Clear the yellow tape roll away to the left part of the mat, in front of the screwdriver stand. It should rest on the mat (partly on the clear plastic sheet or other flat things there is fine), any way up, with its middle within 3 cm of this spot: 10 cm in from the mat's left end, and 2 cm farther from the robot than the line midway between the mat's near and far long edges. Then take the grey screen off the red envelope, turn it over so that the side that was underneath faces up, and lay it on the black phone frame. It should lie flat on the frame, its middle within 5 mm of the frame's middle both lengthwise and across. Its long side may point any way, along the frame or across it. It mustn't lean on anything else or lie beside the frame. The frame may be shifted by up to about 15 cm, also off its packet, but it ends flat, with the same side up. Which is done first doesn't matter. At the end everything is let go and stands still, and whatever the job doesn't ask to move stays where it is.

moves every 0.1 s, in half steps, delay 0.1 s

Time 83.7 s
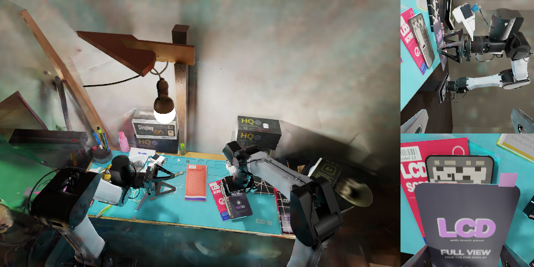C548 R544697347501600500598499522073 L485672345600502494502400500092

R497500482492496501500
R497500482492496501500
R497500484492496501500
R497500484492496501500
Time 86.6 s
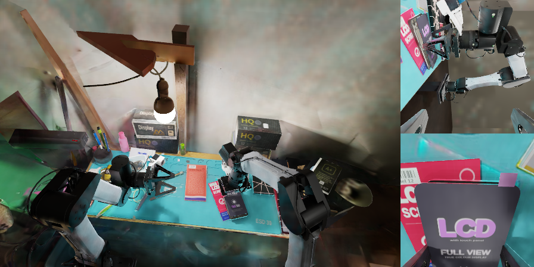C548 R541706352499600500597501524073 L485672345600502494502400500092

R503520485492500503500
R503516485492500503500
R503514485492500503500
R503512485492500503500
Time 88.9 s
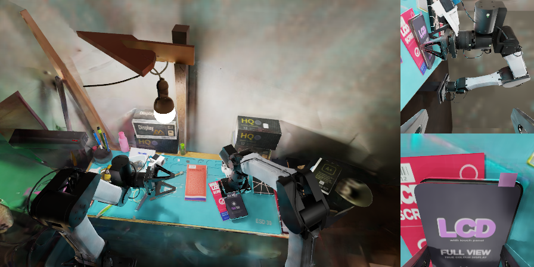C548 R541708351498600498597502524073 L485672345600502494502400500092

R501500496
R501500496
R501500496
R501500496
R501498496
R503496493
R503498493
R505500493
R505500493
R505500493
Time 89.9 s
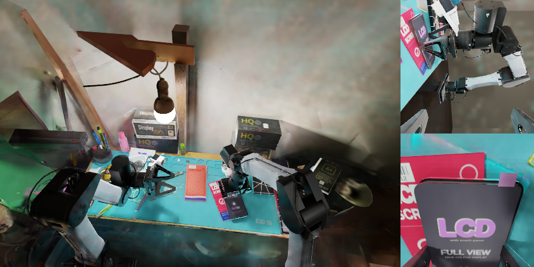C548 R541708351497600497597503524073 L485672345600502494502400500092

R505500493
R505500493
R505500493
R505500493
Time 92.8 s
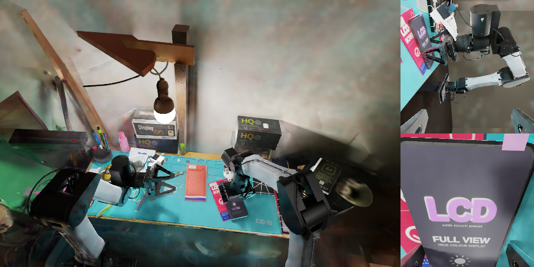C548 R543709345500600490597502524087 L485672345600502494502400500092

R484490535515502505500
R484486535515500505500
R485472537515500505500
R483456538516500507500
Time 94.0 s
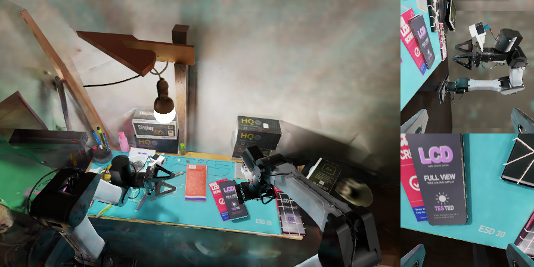C548 R558685334498599513599500512087 L485672345600502494502400500092

R544430529552518505500
R523450538541512503500
R505466548531506502500
R497476547525504504500
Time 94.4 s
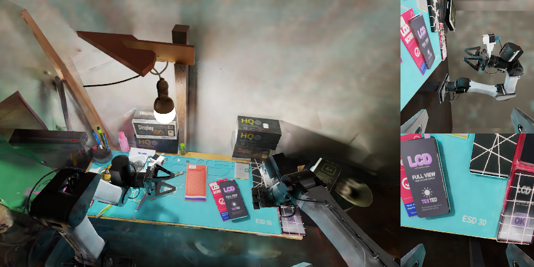C548 R565679331499597526600499506087 L485672345600502494502400500092

R495472550525504504500
R493470550525504504500
R493470550525504504500
R491470550525504505500
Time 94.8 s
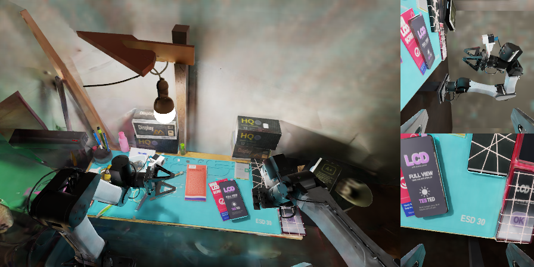C548 R566679331500597526600499505087 L485672345600502494502400500092

R491470550525502505500
R491472550525502505500
R491470550525502505500
R491470550525502505500
R491470550525502505500
R491470550525502505500
R489470551525502505500
R490472547525502504500
R491474540521502504500
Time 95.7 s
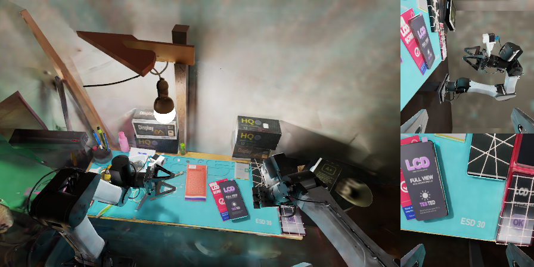C548 R565678333499596529600499504087 L485672345600502494502400500092

R492476536519502503500
R492478532517502503500
R492476532517502503500
R492478532517502503500
R492478532517502503500
R492478532517500505500
R494478532517500505500
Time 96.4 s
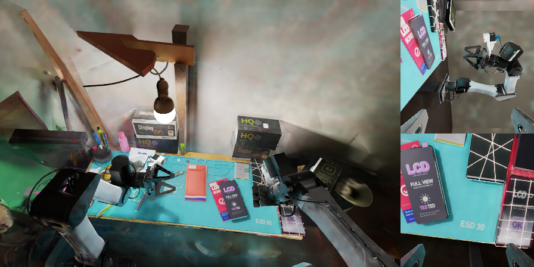C548 R566678334500595530600499504087 L485672345600502494502400500092

R491478530517500505500
R491478528515500503500
R491480528515500503500
R491480528515500503500
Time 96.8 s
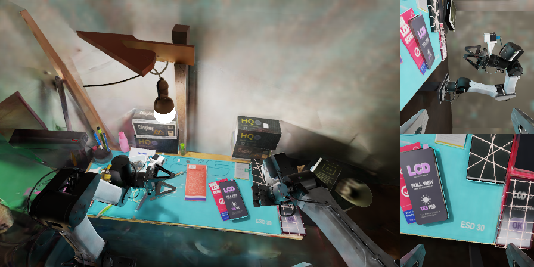C548 R566678334500595530600499504087 L485672345600502494502400500092

R491480528515500503500
R491480528515500503500
R491480528515500503500
R491480528515500503500
R493482526513500504500
R496482521511502502500
R499486514509502502500
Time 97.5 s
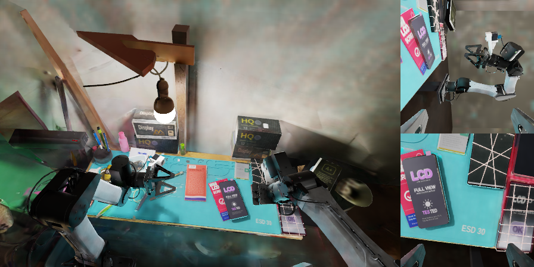C548 R565677336499594534600500504087 L485672345600502494502400500092

R498490511
R499492506
R499494506
R499494504
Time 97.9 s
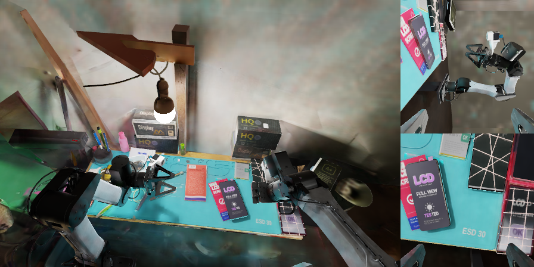C548 R565676337499593536600500503087 L485672345600502494502400500092

done
